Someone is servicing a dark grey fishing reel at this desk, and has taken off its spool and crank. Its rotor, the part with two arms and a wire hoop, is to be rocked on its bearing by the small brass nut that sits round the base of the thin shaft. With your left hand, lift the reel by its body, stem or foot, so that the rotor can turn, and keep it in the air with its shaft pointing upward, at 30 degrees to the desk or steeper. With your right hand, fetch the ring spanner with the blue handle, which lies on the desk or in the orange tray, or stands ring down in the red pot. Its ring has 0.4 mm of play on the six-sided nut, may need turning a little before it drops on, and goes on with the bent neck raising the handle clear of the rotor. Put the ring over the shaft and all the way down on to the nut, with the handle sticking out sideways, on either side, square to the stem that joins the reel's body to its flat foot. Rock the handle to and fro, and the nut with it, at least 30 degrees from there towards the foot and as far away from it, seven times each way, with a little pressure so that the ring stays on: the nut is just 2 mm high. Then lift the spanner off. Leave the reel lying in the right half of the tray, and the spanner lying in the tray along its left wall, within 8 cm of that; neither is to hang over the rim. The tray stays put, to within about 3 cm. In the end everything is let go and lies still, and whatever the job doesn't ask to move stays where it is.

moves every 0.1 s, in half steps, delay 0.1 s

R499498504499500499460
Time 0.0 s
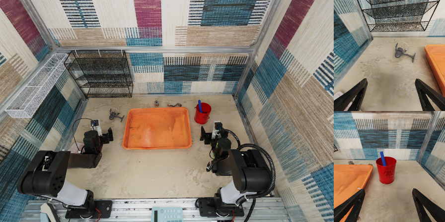C551 R558686374498515599600500502099 L400696376481539590598511516099

R499496507496498499460
R497490520492496494462
R494476531489492491482
R491462545484488487490
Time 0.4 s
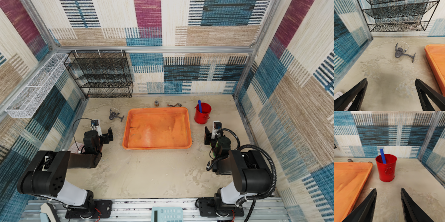C551 R558687375497519598600500503047 L400696376481539590598511516099

R491466548476486484500
R491476551465482482500
R490486549458480480500
R487490549452476480500
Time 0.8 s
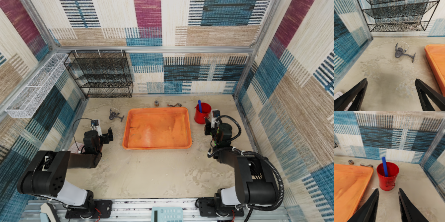C551 R556678385492526596599493510042 L400696376481539590598511516099

R484492549449472480500
R484502552445468482500
R483516551441466483500
R483524545439464484500
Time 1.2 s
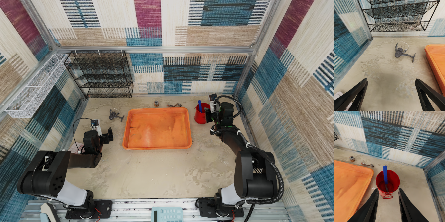C551 R555670398484544589596487523042 L400696376481539590598511516099

R482522541442464487500
R482522535445464490500
R483524528449466494500
R483532517452468497500
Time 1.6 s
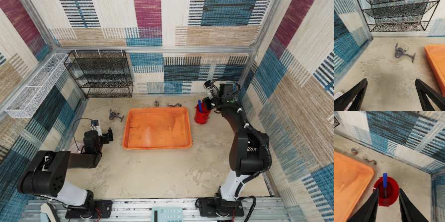C551 R553668409477561575591487539042 L400696376481539590598511516099

R483538508456472498500
R483542497462476501500
R484540490469482503500
R487532484477486503500
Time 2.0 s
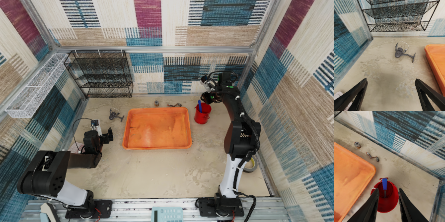C551 R551671417469575559585493553042 L400696376481539590598511516099

R490524484484490504500
R492512489492494503500
R494506494494496503500
R494504497497496503500
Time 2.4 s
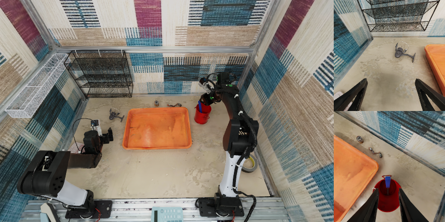C551 R550674415467578553583497556042 L400696376481539590598511516099

R494502497
R496502499
R496502499
R496502499
R496502499
R496502499
R496502499
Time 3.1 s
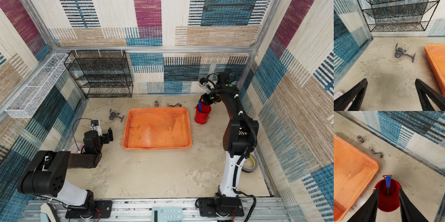C551 R550674415467579552583498556042 L400696376481539590598511516099

hold
hold
hold
hold
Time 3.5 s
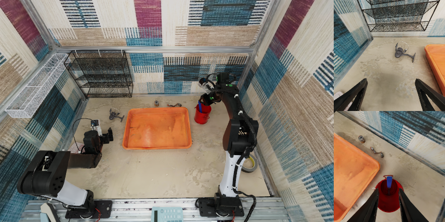C551 R549675414465579551582499557042 L400696376481539590598511516099

R499504504497500500500
R497510506
R494520511492498497500
R489530511487498496500
R486534517484498496500
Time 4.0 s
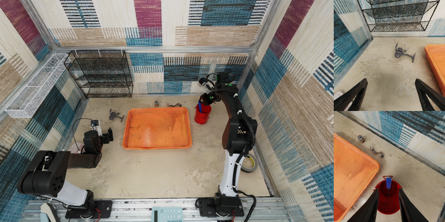C551 R550676416465579550582500557042 L400696376481539590598511516099

R483542511482498493500
R480540506482498493500
R482538501484498493500
R487530496489498494500
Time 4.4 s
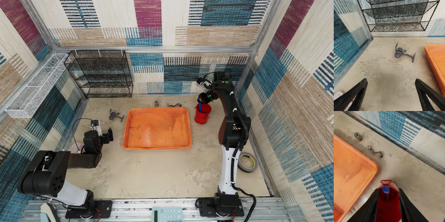C551 R548681420465583544581503558042 L400696376481539590598511516099

R492524494492500494500
R494516497494500494500
R493510499
R493508499
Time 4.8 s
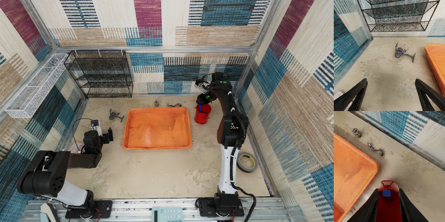C551 R547684420466584541581504559042 L400696376481539590598511516099

R494506497
R494506497
R494506497
R494508497
R494506497
R494508497
R494508497
R494508497
R494508497
R494508497
R494508497
R494508497
R494506497
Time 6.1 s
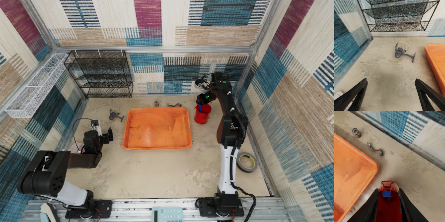C551 R547684420466585541581504559042 L400696376481539590598511516099

R497506497
R501506499
R503504497
R503504497
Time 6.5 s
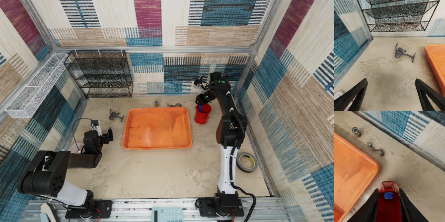C551 R546684420467585541581503559042 L400696376481539590598511516099

R501504499499500501494
R501504499499500501494
R501504499499500501489
R501504499499500501489
R501504499499500501489
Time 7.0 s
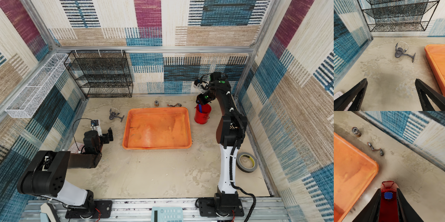C551 R546684420467585541581503559033 L400696376481539590598511516099

R501504499499500501489
R501504499499500501489
R501504499499500501489
R501504499500500500491
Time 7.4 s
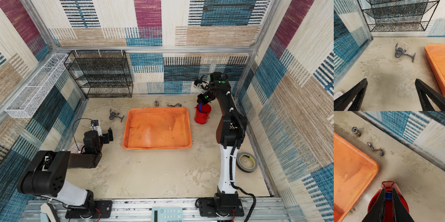C551 R546684420467585541581503559016 L400696376481539590598511516099

R500504497500500500492
R500504497500500500495
R500504497500500500495
R500504497499500501504
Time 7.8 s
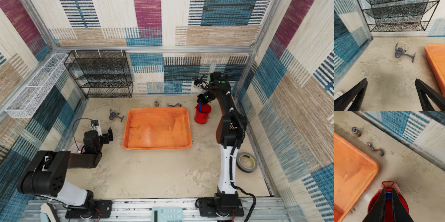C551 R546684420467585541581503559015 L400696376481539590598511516099

hold
hold
hold
R499504499
R499504499
hold
R499504499
hold
R499502499
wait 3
R500502497
R500500497501500501500
R500496494504500504500
R503494492508500506500
R507490490511500509500
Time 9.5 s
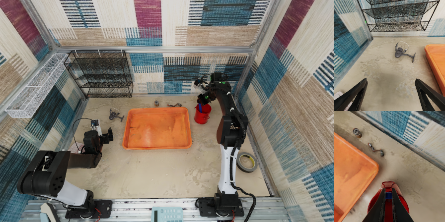C551 R546684420465584542580503559015 L400696376481539590598511516099

R509486486513500510500
R513482484514502511500
R514478483517502511500
R516476482518502513500
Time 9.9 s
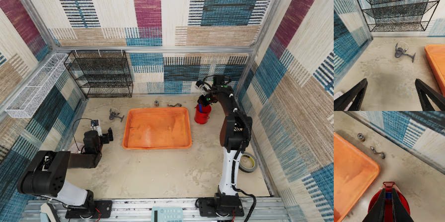C551 R546683419461579547580503560015 L400696376481539590598511516099

R516474482520504514500
R516466482521504516500
R514456483523504517500
R514440483525504520500
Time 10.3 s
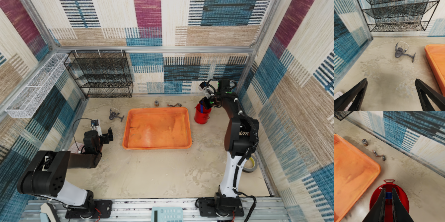C551 R548681415455570556579502561015 L400696376481539590598511516099

R514424483530504521500
R513406484531502523500
R510386487535502521500
R508364494534502517500
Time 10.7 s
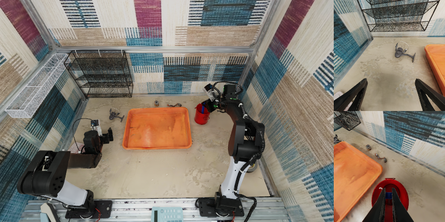C551 R551679411449561561580506560015 L400696376481539590598511516099

R506346500534502511500
R503336506531502506500
R503332508528502503500
R504336504521502501500
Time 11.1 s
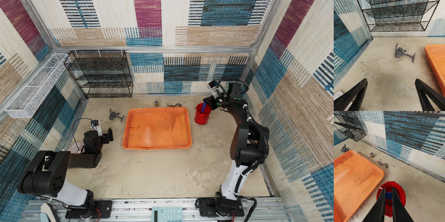C551 R551668411446553565579507560015 L400696376481539590598511516099

R503344497517502500500
R501360484514502500500
R500378475511504500500
R493402448507504501500
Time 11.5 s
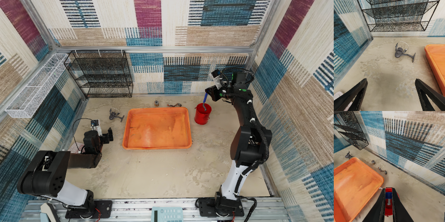C551 R551652413445549567579504561015 L400696376481539590598511516099

R486408426508504500500
R478414398513504499500
R472426381513504499500
R475442384516506499500
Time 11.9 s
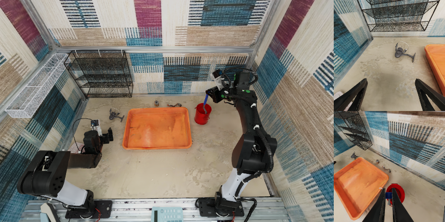C551 R549647402445550566579506561015 L400696376481539590598511516099

R478450398517506500500
R489464424523510503500
R500472449530514504500
R511480472537516509500
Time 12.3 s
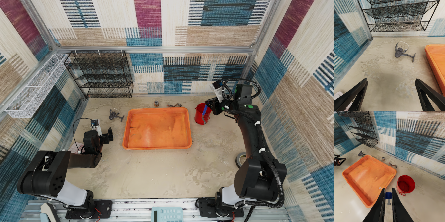C551 R546647385445550567579508560015 L400696376481539590598511516099

R521480487541518510500
R524476496545518511500
R525470500549518510500
R523468500549516510500
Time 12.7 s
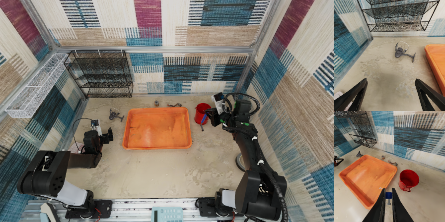C551 R547658378447542573583510554015 L400696376481539590598511516099

R523466500551514509500
R523466503551512509500
R521466501549510507500
R520464503549510504500
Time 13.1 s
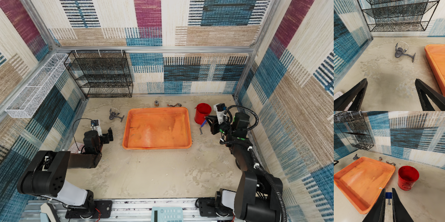C551 R549666376449533579586510550015 L400696376481539590598511516099

R520468503547510504500
R520478506542508503500
R518486507538508501500
R516488507535506499500
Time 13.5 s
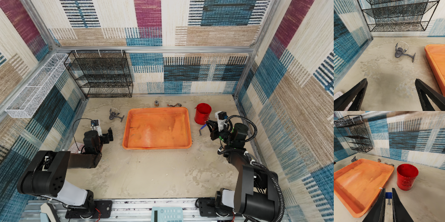C551 R551675374451522584587510548015 L400696376481539590598511516099

R513490507534506497500
R518492501525506494500
R521510493511506492500
R530524479494508489500
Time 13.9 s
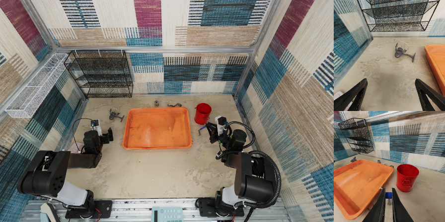C551 R551678373449513585586505550015 L400696376481539590598511516099

R534538469484508484500
R538554459473510482500
R537568452463508480500
R535582448455508483500
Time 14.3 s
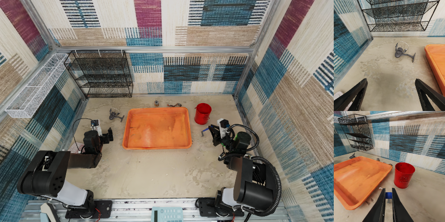C551 R555678369451517585586498550015 L400696376481539590598511516099

R535594445449508483500
R534608444442510484500
R534622441436514484500
R535638439432516483500
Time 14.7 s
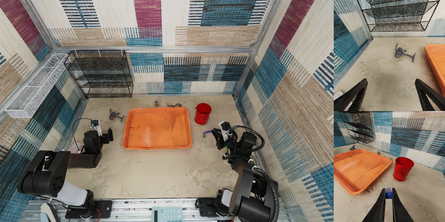C551 R558680364450526582584493553016 L400696376481539590598511516099

R537652435427520480500
R538666434422524479500
R537678429417526479500
R531678427414524481500
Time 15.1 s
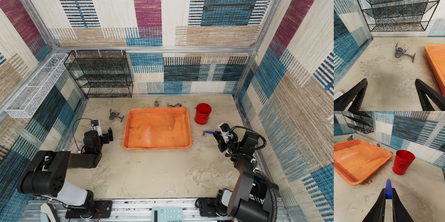C551 R561687361453540579584490554016 L400696376481539590598511516099

R524652431424520480500
R520608446443514477500
R517582460455508477500
R516564468465508479500
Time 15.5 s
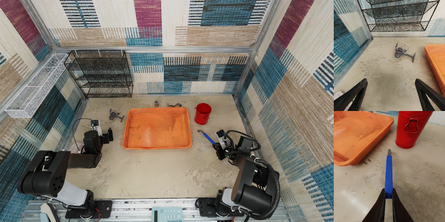C551 R563705355461563567587502549016 L400696376481539590598511516099

R516550473470506482500
R516534479477506483500
R516528482482506487500
R514520483483506489500
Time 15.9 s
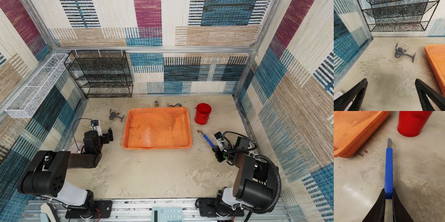C551 R563712353465571560587502548016 L400696376481539590598511516099

R513516487487504490500
R513514487487504490500
R513512490489504491500
R513510490489504491500
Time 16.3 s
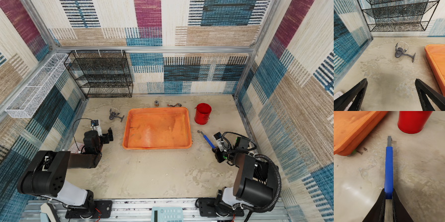C551 R564713352465573559587502548015 L400696376481539590598511516099

R513510490489506491500
R513510490489506491500
R513510490489506491500
R513510490489506491500
R513510490489504491500
R513510490489506491500
R511508492492504491500
R511508492492504491500
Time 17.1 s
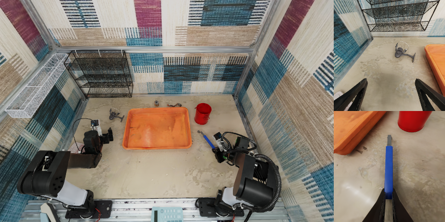C551 R564714352466574558588503548015 L400696376481539590598511516099

R510506493492504491500
R511506494493504493500
R511506494493504493500
R511504494493504493500
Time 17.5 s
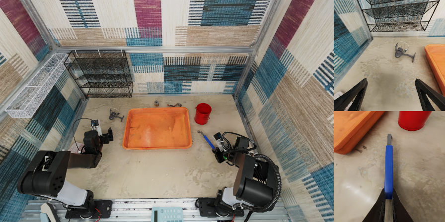C551 R564714352466574558588503548015 L400696376481539590598511516099

R511504494493504493500
R510504496493504493500
R510504496493504493500
R510504496494504492500
R510504496496504493500
R510504496494504494500
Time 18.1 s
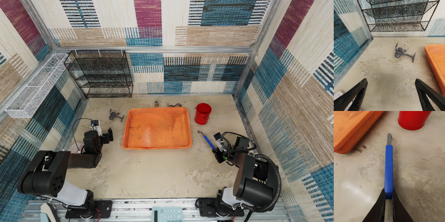C551 R564714351466575557588503548015 L400696376481539590598511516099

R510504496494504494500
R510504496494504494527 L503502506497498494460
R510504496494504494527 L504502510496498490460
R510498501499502493517 L511502525489492477460
R511498503499502493500 L517502540483488466474
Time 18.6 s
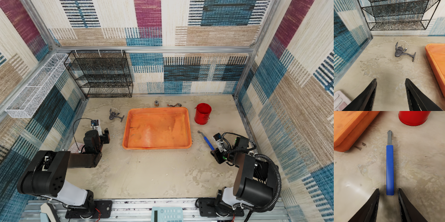C551 R564715350467576556588504547041 L400697377481541589598509517055

R511496503501504493500 L525504551475480452484
R511494500501504493500 L531518551465474442500
R514490497503506492500 L535534547455464435500
R517486494506506492500 L535542541448458431500
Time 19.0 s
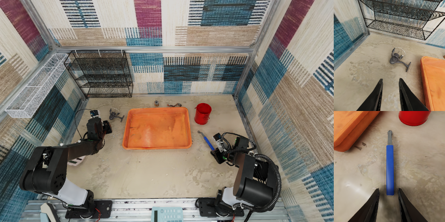C551 R564715350467576556588504547041 L404692388483550585596490525034

R516478493509508489500 L535546535444452432500
R516468496511508489500 L535548530442446436500
R513460507513508487500 L537548523442442442500
R511458517513508487500 L535548516441440446500
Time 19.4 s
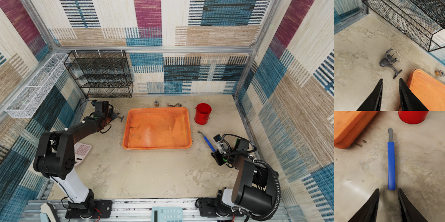C551 R564714348470577557589500546041 L409692402486570570581468549034

R506460528507508487500 L533544507444440455500
R499458538503508489500 L527540501446440460500
R493454555500508489500 L525540492448444467500
R494448571497508489500 L523538489451448473500
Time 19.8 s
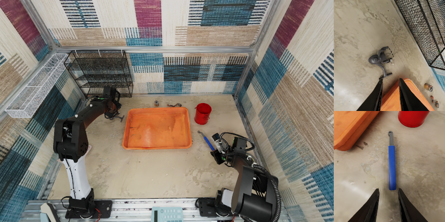C551 R563712348474578556589497545041 L414694411487584553560464572034

R493454569494510489500 L517544477453456482500
R493464561493510490500 L513550470456462487500
R494470545494510492500 L507554462460472491500
R497474540496510493500 L504552462467480496500
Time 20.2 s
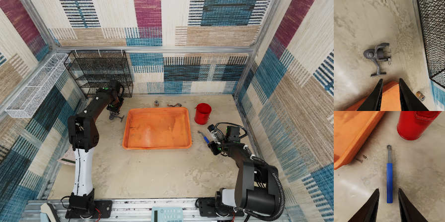C551 R560707357477582553589495546041 L417696416488592538538469587034

R501476533499510496500 L500544460473488499500
R504474530501508496500 L500532469480492500500
R507474524506506497500 L501520476486496500500
R507474524508506497500 L501516482489496500500
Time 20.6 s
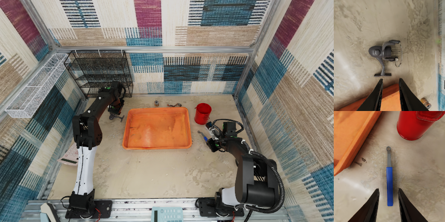C551 R559707360480586547589496545041 L417702414487595527531478592034

R506474523508504497500 L501514482490498499500
R506474525511504497500 L501514484492498500500
R506474525511504497500 L501514484492498500500
R504472527511504497500 L500514483490498501500
